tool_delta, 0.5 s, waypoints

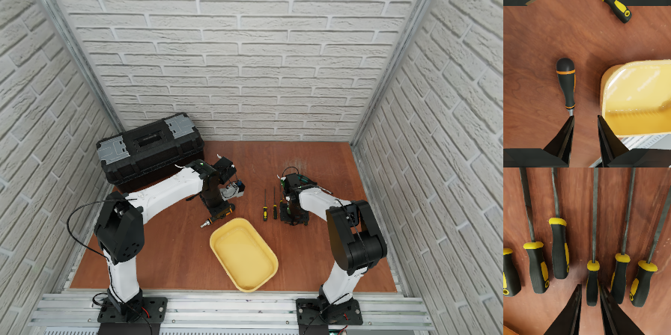R 165 872 423, 0 99 15, 100 1 -1, 24. L -104 784 406, 11 99 1, 58 -6 -81, 33. Camera 888, 1 79 62, 100 -1 0

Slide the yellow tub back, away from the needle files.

R530513435502500486499 L492535534490497501499
